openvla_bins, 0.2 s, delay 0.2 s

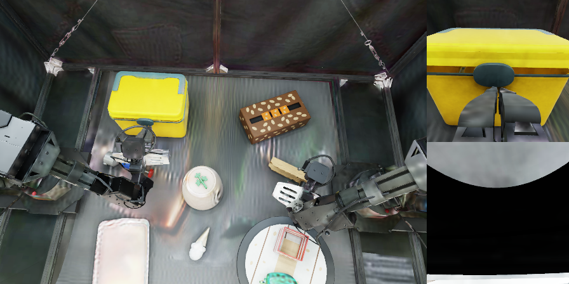R 257 147 850, 24 -13 96, -89 -42 16, 40. L -191 -39 839, 5 -84 54, 100 4 -3, 0. Camera 871, 0 -37 -93

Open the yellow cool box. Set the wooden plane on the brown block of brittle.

128 128 128 127 128 127 19 128 113 113 128 128 128 0
